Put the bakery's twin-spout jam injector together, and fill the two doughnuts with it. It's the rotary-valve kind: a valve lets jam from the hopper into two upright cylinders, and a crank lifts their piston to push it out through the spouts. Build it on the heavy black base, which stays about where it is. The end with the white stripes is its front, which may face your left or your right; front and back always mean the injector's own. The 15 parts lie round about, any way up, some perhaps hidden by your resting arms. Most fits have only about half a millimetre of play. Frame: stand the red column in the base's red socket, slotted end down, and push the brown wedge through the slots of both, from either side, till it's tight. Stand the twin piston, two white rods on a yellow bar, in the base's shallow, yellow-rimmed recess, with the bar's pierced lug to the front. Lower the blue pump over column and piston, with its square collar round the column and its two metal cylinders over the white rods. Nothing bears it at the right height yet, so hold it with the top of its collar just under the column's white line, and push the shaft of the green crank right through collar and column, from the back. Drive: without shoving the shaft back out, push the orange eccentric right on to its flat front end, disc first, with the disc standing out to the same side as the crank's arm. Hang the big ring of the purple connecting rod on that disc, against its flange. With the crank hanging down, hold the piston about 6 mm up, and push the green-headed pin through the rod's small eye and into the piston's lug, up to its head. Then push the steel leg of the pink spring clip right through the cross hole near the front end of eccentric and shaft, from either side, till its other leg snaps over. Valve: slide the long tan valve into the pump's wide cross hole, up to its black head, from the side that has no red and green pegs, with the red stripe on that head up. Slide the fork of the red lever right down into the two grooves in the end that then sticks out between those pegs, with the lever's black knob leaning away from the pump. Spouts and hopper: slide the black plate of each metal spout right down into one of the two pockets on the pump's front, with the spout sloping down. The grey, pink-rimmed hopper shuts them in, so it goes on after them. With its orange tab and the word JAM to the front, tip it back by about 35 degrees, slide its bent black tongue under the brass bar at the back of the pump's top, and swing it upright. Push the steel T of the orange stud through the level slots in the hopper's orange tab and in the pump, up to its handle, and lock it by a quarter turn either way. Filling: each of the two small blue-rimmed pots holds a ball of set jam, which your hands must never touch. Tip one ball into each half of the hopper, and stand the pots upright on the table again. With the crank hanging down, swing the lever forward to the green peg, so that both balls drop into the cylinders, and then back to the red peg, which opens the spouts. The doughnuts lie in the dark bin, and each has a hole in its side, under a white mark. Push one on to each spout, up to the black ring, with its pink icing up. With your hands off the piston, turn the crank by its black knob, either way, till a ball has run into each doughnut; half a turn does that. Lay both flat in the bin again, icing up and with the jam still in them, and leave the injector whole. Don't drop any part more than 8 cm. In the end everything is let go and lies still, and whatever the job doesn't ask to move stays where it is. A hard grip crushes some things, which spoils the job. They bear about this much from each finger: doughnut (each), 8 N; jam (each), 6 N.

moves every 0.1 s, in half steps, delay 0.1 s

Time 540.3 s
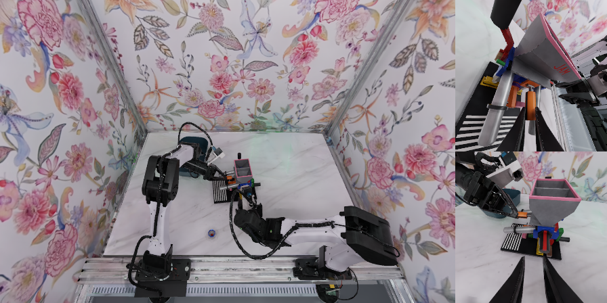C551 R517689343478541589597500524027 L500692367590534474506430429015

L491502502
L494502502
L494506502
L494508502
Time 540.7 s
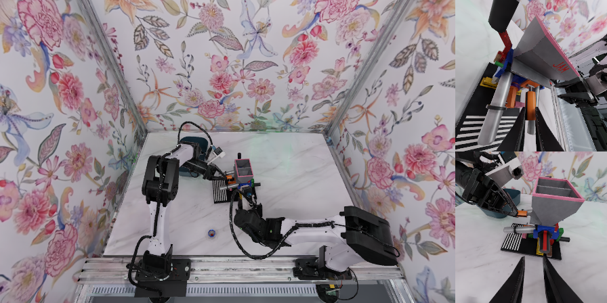C551 R517689343478541589597500524027 L500691367590534474505430428015

L496510501
L497510500
L500508500
L500506500
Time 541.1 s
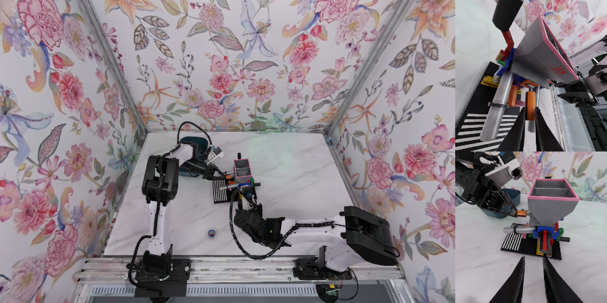C551 R517689343478541589597500524027 L499692367590533474505429429015

hold
hold
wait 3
L498504501500502503490
L498504501
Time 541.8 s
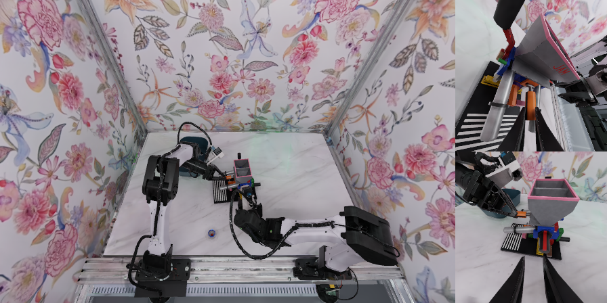C551 R517689343478541589597500524027 L499692367590533473505429430015

L498504501
L498504497
L498504497
hold
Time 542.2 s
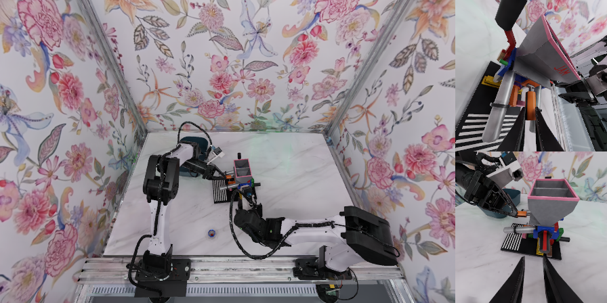C551 R517689343478541589597500524027 L499692368590533473505429430015

hold
hold
hold
hold
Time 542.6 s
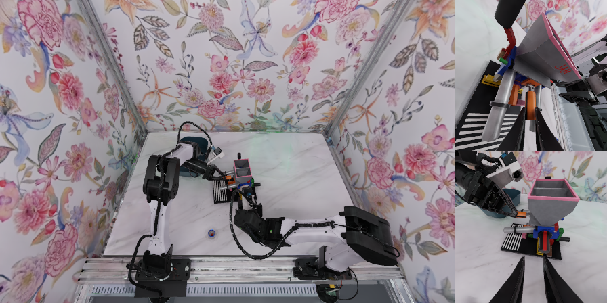C551 R517689343478541589597500524027 L499693367590534473506429430015

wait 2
L506498501
L511498502
L511498502
L510498503
L508498501
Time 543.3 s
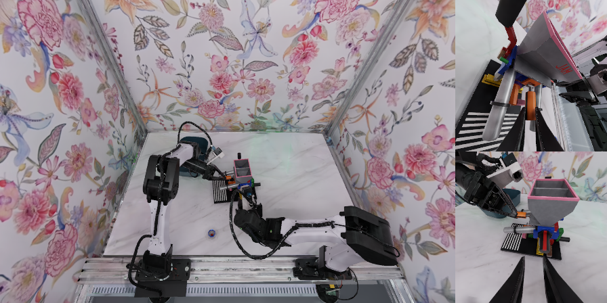C551 R517689343478541589597500524027 L499693368590535473506429430015

L508498501
L508498501
L507496500
L507496500
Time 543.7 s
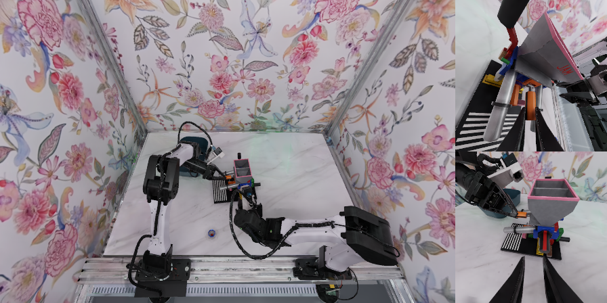C551 R517689343478541589597500524027 L499693368590535473506429430015

L504496499
L503496500
L502496499
L502496499
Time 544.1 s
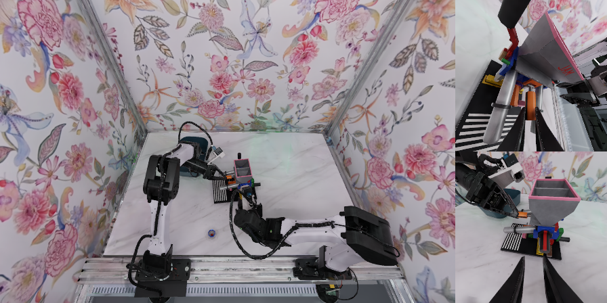C551 R517689343478541589597500524027 L499693368590535473507429430015

L502496499
L502496499
L502496499
L502496499
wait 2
L497496500
L492496499
L492496499
L492496499
L492496499
L492496499
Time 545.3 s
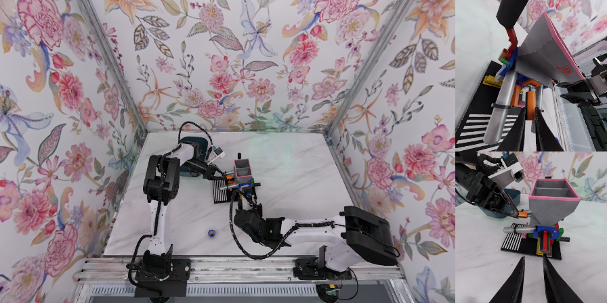C551 R517689343478541589597500524027 L499693368590535473506430429015

L492496499
L492496499
L493496500
L496496501
